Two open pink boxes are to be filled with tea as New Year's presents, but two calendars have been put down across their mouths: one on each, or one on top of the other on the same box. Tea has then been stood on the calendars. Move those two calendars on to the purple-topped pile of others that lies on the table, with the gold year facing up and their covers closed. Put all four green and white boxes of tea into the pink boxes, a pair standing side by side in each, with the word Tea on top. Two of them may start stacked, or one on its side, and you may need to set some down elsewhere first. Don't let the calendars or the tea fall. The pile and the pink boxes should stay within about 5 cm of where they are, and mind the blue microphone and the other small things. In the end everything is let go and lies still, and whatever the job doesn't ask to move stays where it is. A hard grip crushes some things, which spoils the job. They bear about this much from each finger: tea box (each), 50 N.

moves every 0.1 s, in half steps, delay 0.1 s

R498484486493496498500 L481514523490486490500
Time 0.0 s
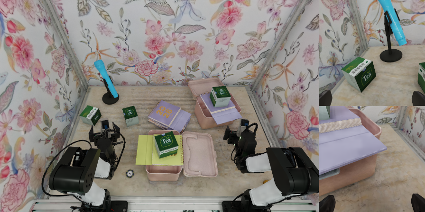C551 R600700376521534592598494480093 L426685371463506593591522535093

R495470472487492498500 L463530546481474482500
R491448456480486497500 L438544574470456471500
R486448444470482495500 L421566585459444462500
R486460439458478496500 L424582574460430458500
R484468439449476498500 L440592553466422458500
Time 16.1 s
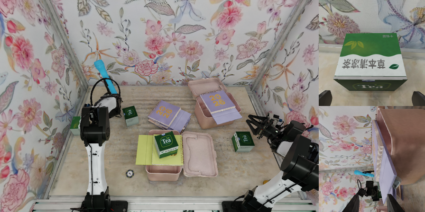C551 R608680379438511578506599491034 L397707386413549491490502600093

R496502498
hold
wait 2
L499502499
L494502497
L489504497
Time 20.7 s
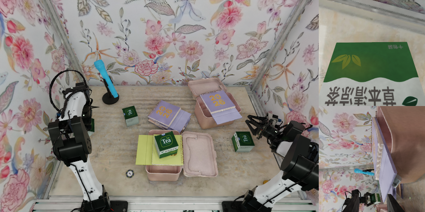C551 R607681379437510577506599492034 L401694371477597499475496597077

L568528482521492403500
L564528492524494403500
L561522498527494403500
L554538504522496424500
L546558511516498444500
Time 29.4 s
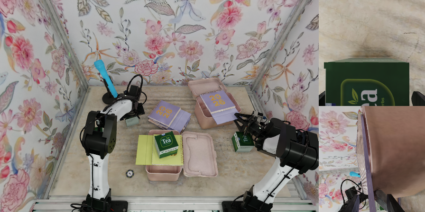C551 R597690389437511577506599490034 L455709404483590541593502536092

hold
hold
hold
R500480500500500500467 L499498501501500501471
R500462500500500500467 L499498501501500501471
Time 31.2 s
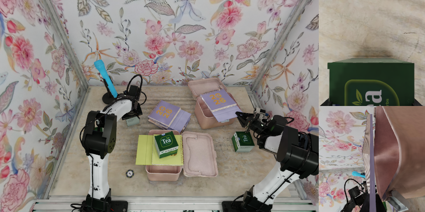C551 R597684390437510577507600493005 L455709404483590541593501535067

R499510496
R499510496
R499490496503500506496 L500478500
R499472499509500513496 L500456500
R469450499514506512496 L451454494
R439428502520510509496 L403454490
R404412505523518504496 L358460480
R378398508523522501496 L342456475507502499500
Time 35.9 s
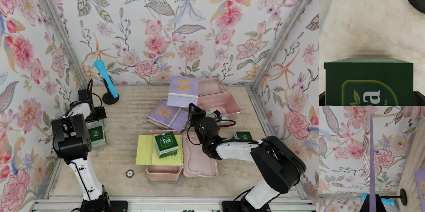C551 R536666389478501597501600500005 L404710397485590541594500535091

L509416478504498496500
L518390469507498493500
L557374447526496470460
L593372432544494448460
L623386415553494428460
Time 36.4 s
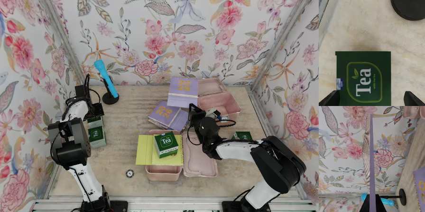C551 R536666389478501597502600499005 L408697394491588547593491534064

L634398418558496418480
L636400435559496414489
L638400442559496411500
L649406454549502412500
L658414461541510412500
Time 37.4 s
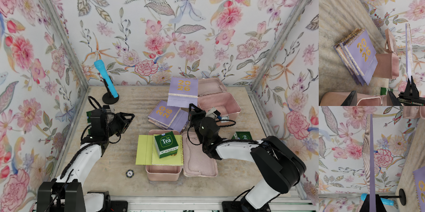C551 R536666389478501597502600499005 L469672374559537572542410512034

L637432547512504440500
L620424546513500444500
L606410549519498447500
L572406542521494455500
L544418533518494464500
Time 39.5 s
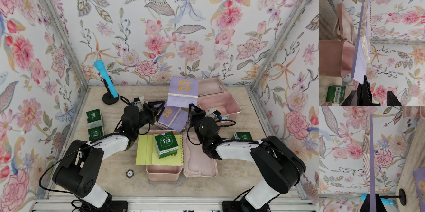C551 R536666389478501597502600499005 L503660383573504568501400505034

L501504499
L501504499
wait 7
L506514503
L513526507503498500500
L518538510
L522550512
L518548510
L510538507503496500500
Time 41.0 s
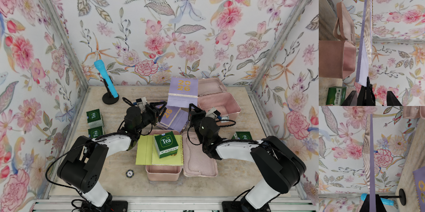C551 R536666389478501597502600499005 L506663384573503568501400504034

L504526504
L501524501
L501524501
L501526501
L501530501
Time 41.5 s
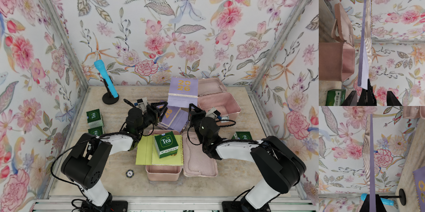C551 R536666389478501597502600499005 L507663385572500569499400501034

L503530500
L501528499
L500518500
L500504500
hold
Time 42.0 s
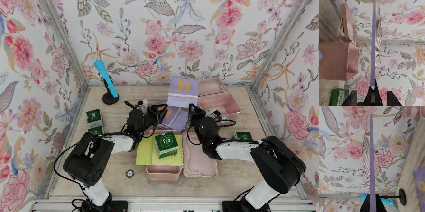C551 R536666389478501597502600499005 L507667385572503569501400503034

hold
hold
L505500506
L510500510
L518498516
L525490523
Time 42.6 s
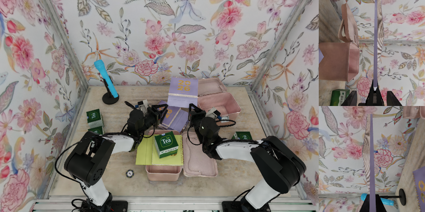C551 R536666389478501597502600499005 L507669385572503569501400503034

L527482529
L526482531
L525488529
L525492529
L519496520
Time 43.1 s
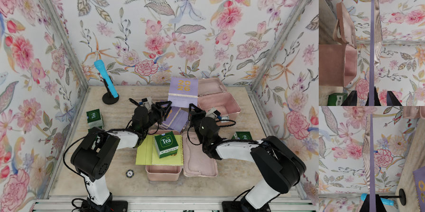C551 R536666389478501597502600499005 L512667390572501569500400501034

L511498514
L504498507
L504498507
L504498507
L504496507
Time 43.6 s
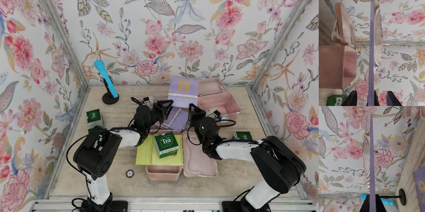C551 R536666389478501597502600499005 L514667391572501569500400502034

L503498506
hold
hold
hold
hold
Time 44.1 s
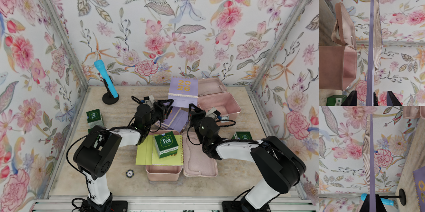C551 R536666389478501597502600499005 L514667392572502569501400503034

hold
hold
hold
L500496500500500500467
L500496500500502500467
L500496500500502500486
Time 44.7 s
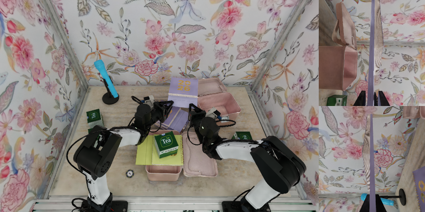C551 R536666389478501597501600499005 L514667392572503569501400503009

hold
hold
hold
R500502500500500497529
R500500500500502497529
R500502500499500499520
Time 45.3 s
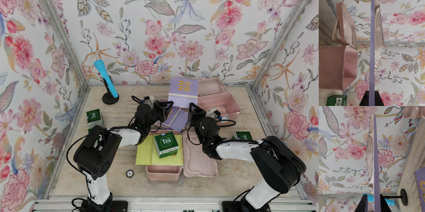C551 R536665389478500597501600500023 L514668392572504569502400504005

R500508500 L501484499506500497496
R505508479 L501484499507500496496
R510508458 L500486497506500497496
R511506435500496494500 L499486499506500497496
R512504420502490490500 L499486499506500497496
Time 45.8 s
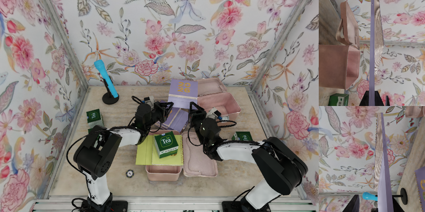C551 R536665386476500597501600501033 L514669392572505569502400506005

R504496431512476475540 L497486500506498497496
R493490440522462462540 L497488500506498497496
R478488447528448451540 L474500516510504493496
R469494447530440444520 L452514531513510488496
R461494444530436442510 L427544536510522490496
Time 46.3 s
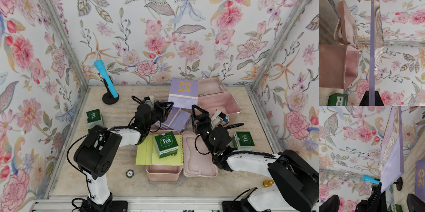C551 R536660375459492591516598515087 L514668393573503568501400503005

R455498438532432440500 L411568531503530494496
R453510435527430436500 L422578493496534504496
R454520433526430434500 L443580457493538510496
R454516433525430436500 L474576431494532511496
R454508433526430437500 L490580425494524511496
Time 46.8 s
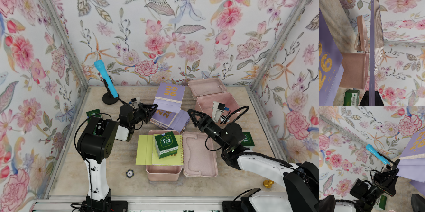C551 R531653367427492568535581548092 L494683398579505561502400506005

R455508432525430439500 L500566445496516507496
R461516429523430437500 L501546469498510504496
R465534434519432436500 L505532487501506501496
R471548437518432434500 L502532493
R474562440516434435500 L502544493
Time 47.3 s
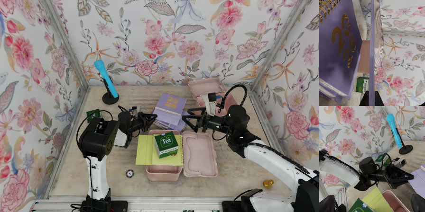C551 R524645358407508536535549580092 L494693390583510554506401508005

R476578443512434434500 L502556490
R482588440511436432500 L502550490
R486582436511436432500 L502540490
R488576426512434434500 L502524493
R493572422512436434500 L502520493
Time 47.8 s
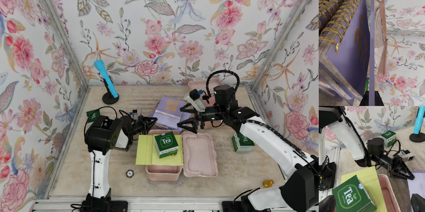C551 R517648355408538508515517597092 L494701390584509554506400506005

R498574425512438431500 L503518492
R505572427512440428500 L502516493
R511568432509446431500 L502516493
R519564436508452435500 L500516492
R529558443500466445500 L502516493
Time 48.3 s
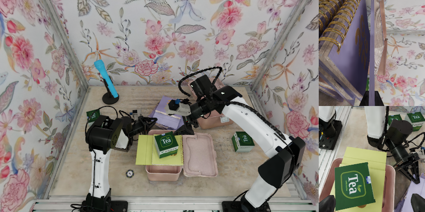C551 R509652349427567489480494598092 L494701390584508554506400505005

R533550450494476453500 L502516493
R534542460488488464500 L502514493
R531536468484494474500 L502514493494502500496
R528532471481498480500 L502514493494502500496
R523528472481500482500 L502512493494502500496
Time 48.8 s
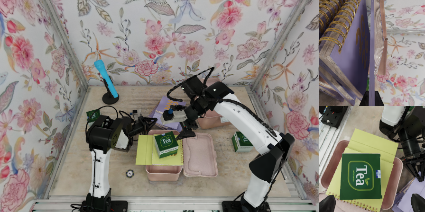C551 R511655345440579486466491594092 L494701390584507554506400505005

R519526474479502484500 L500512494493502501496
R518524475481502485500 L500512494493502501496
R515522478482504487500 L500510494493502501496
R512514481485502490500 L500510494493502501496
R510508485490502493500 L500510494493502501496
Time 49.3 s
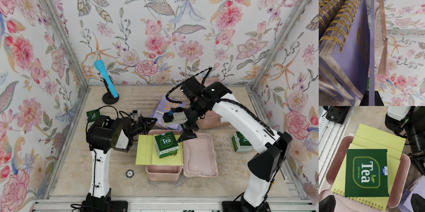C551 R512658343444581482465497594092 L494702390584507554506400505005

R506504489493502496500 L500510494493502501496
R503500494 L502510496
R500500497 L502510496
L502510496
L502508496
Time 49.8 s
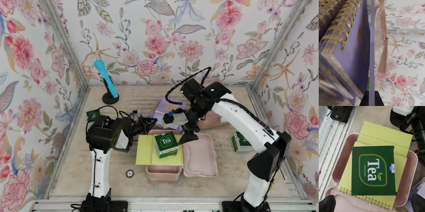C551 R513659342446582479466501594092 L494702390584507554506400505005

L500508497
L500508497
L500508497
L500508497
L500508497
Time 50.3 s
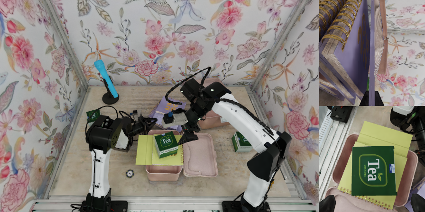C551 R513659342446582479466502594092 L494702390584508554506400506005

L500506497
L500506497
L500506497
L500504497
L501504499
L501504499
L500504500500500500540
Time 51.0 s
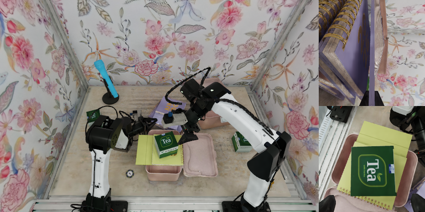C551 R513659342446582479466501594092 L494702390584508553506400506005

L500504500500500500540
L497488511507496499529
L496460528523490498500
L496454531524490497500
L495454530524490497500
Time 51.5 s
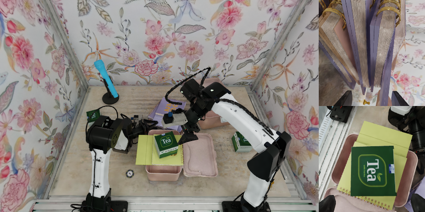C551 R513659342446582479466501594092 L495708386586516548508402518045

L477458513521492499500
L462466495516494502500
L443460474511498503500
L429444465511504506500
L430394472513514502488
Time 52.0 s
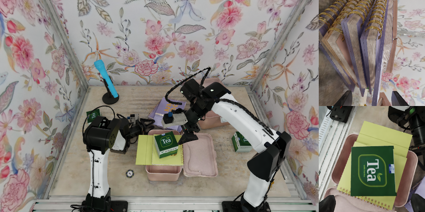C551 R513659342446582479466501594092 L489706386583515553508401514045

L437360477513524499488
L449354452511528498493
L460366425509528497500
L471396382503524497500
L476420355497518497500
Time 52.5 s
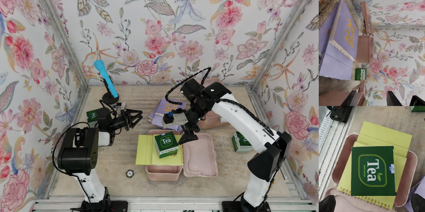C551 R513659342446582480466501594092 L475678382587508549508400502034

L476456346496516496500
L478478356496516496500
L481534386493522493500
L486578409489526491500
L491584435490524490500
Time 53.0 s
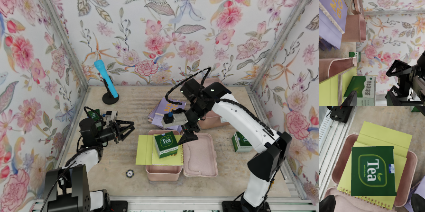C551 R513659342446582480466501594092 L469671357590506543506400502034

L494562450499520493500
L501518466511516498500
L501494477517512501500
L502492482514508500500
L500492486511506500500
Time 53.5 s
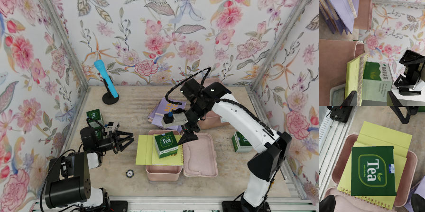C551 R513659342446582480466501594092 L468681351593504535502400508034

L500494489508504500500
L500496489506504500500
L500498489
L500498492
L500498494
